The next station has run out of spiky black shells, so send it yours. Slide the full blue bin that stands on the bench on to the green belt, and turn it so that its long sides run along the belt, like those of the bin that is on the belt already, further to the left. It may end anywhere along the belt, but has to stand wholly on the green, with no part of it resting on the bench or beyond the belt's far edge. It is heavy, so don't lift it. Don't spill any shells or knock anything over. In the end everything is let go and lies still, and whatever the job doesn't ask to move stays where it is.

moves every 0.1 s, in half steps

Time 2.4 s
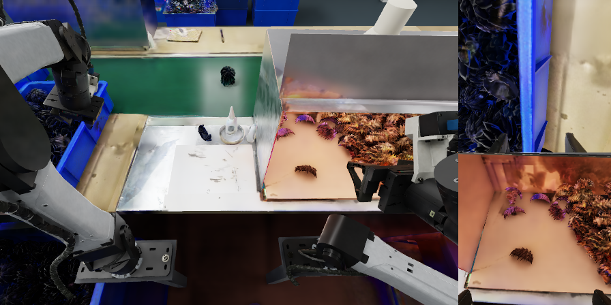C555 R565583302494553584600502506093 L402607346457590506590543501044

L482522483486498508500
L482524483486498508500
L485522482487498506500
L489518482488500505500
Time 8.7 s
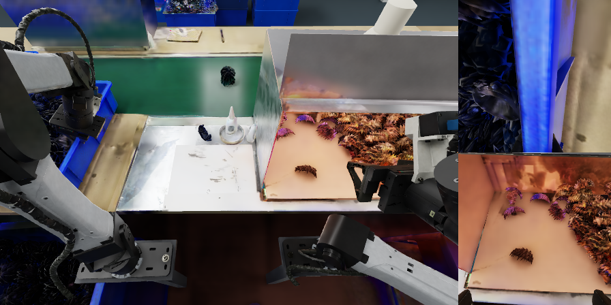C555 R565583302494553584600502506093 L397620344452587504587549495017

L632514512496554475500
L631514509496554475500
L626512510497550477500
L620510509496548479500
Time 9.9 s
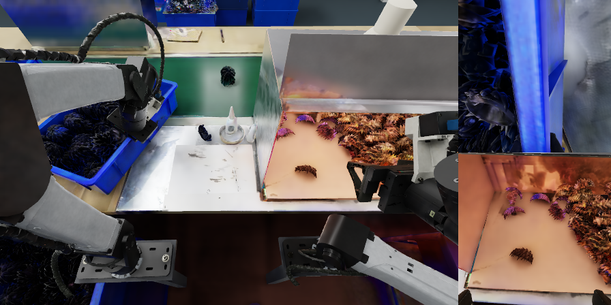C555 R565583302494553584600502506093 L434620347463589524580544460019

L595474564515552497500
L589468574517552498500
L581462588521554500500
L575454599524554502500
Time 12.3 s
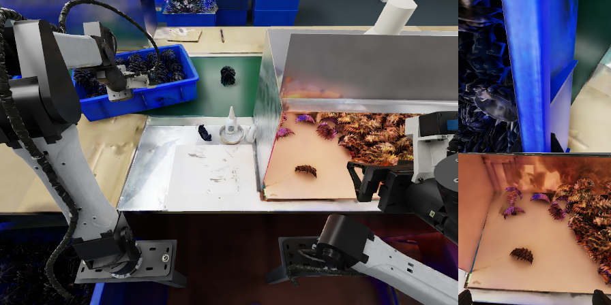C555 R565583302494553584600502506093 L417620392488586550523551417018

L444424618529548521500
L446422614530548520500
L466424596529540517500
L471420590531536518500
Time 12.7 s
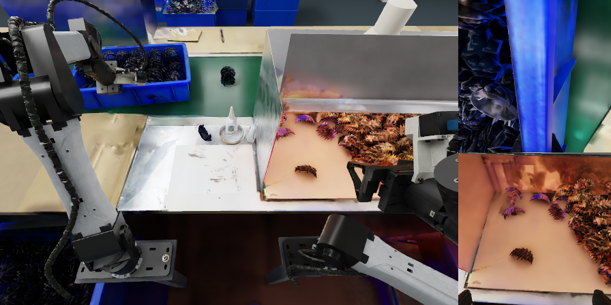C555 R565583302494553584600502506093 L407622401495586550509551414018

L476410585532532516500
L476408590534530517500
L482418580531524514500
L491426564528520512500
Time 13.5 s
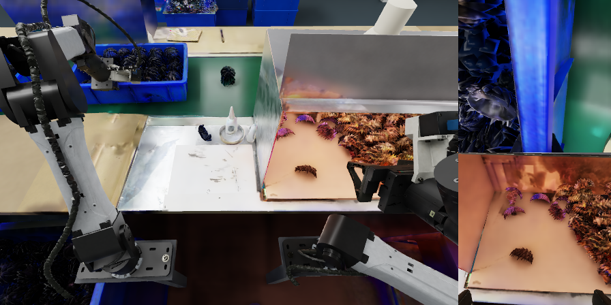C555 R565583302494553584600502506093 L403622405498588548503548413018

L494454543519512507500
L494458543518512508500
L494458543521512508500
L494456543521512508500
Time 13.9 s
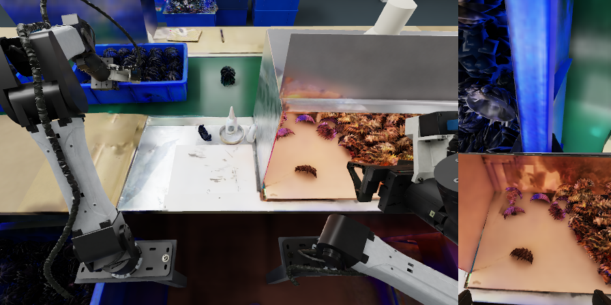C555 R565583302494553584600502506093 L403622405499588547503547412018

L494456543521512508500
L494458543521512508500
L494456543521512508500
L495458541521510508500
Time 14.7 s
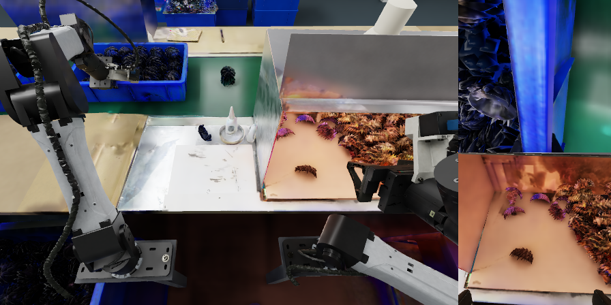C555 R565583302494553584600502506093 L402621407498587550499550413018

L504462525514504504500
L506466522512502503500
L507474516511502502500
L509482508507502500500
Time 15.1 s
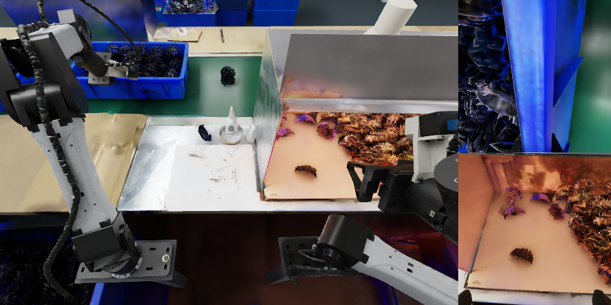C555 R565583302494553584600502506093 L401619410497584554497554416018

L510486503
L510488499
L509490496
L509490496
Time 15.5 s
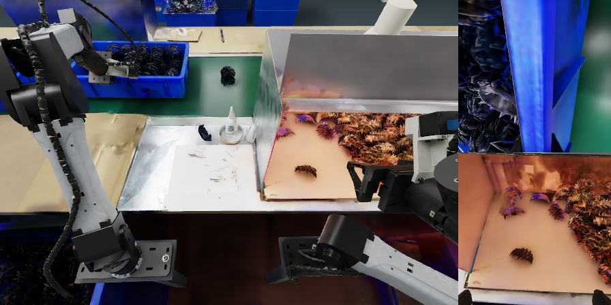C555 R565583302494553584600502506093 L401618410497584555497555416018

L507492495
L507492495
L505504491493500496500
L504514489490500494500
L504524486483500493500
L501536482480500491500
L499544481477500491500
L494562478473500491500
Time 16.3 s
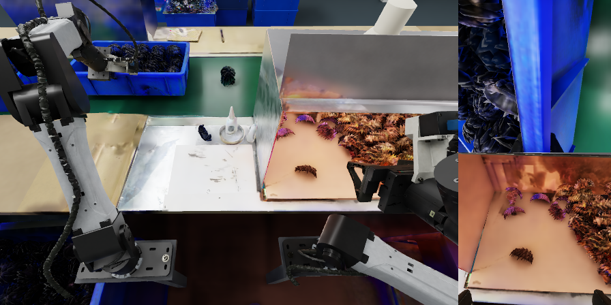C555 R565583302494553584600502506093 L402615411499584555496555416018

L493568475474500492517
L493570475476500493517
L490572473477496496510
L482568478479494497500
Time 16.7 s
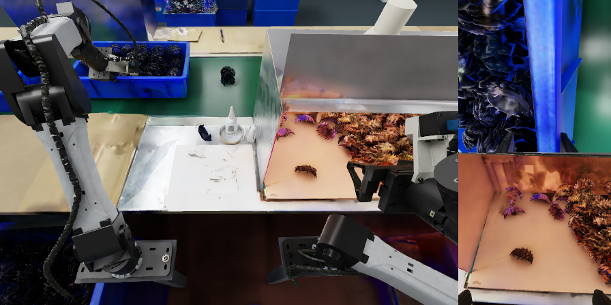C555 R565583302494553584600502506093 L404616410503585552495552415035

L480566482480492498500
L478564483482492499500
L478538474484492500500
L477504464486492501500
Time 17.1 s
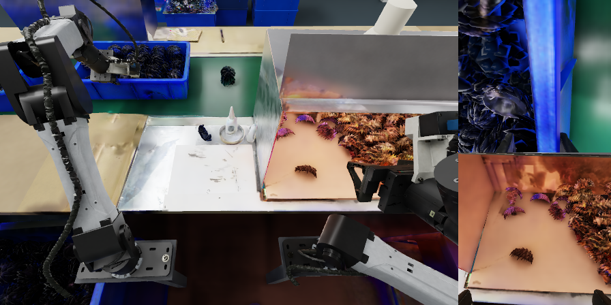C555 R565583302494553584600502506093 L404618410504586550495551414035

L477460440486492501540
L476420417486492501540
L482434416484492500539
L484478417476490498519
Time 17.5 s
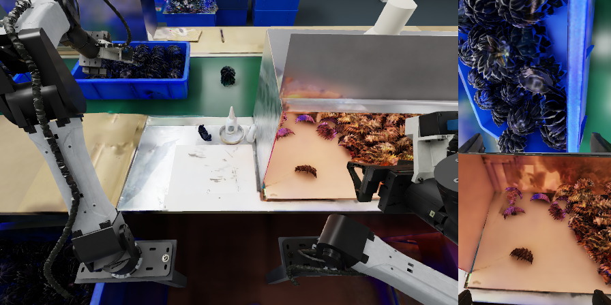C555 R565583302494553584600502506093 L404600409502580560492559420087

L483538426466490494510
L486582428458490492500
L488590429457490491500
L486588432458490492500
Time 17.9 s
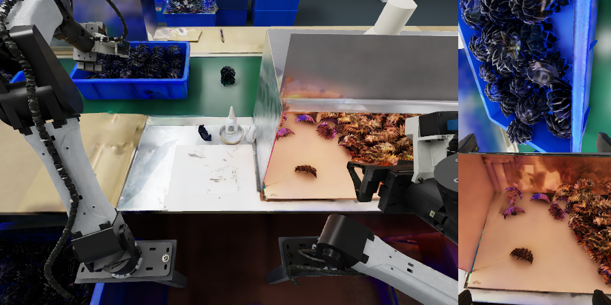C555 R565583302494553584600502506093 L404597408501580560492560420092

L486584436460490493500
L491576444465492493500
L499562458471494495500
L506542469480498495500
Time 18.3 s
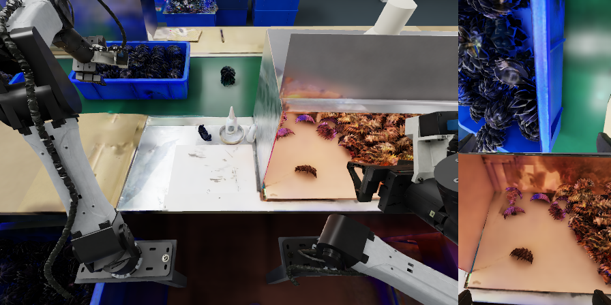C555 R565583302494553584600502506093 L401605403501587550496550414092

L507518481488498497500
L506502490
L504496498
L503494502
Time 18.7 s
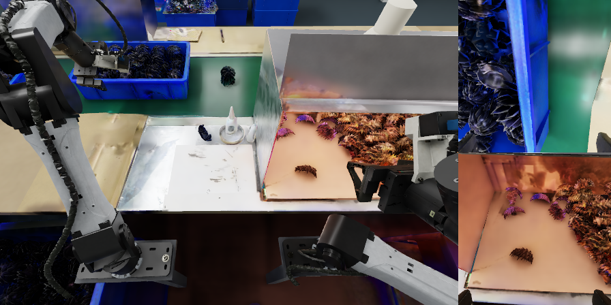C555 R565583302494553584600502506093 L402608399502590544497544410092

L501492505
L501492505
L501492505
L500492504
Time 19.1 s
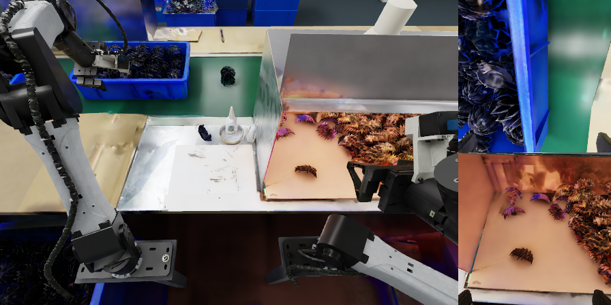C555 R565583302494553584600502506093 L402608400502590545498545410092

L500494504
L498494503
L500494504
L500494504
L500494504
L499496502
L499498502
hold
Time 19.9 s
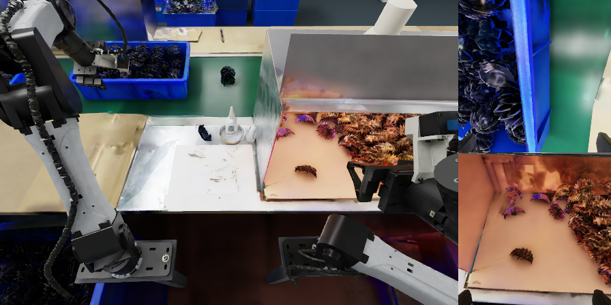C555 R565583302494553584600502506093 L401607400501589545498545411092

hold
hold
hold
hold
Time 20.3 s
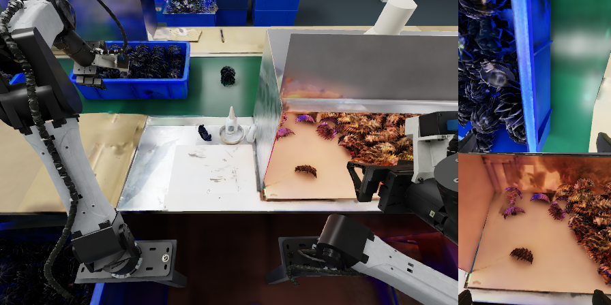C555 R565583302494553584600502506093 L401607400501589545498545411092

hold
hold
hold
hold
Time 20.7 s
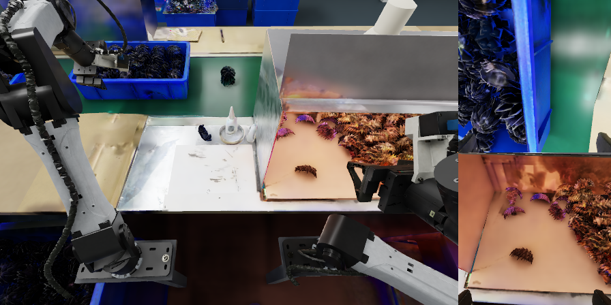C555 R565583302494553584600502506093 L401607400501589545498545411092

hold
hold
hold
hold
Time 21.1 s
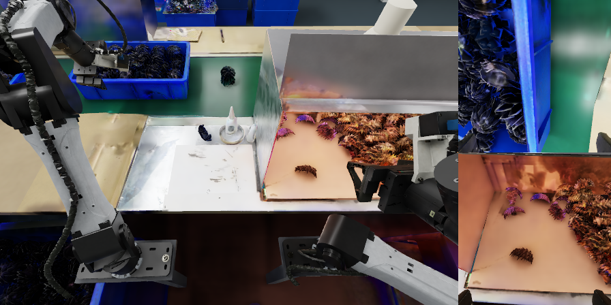C555 R565583302494553584600502506093 L401607400501589545498545411092

done
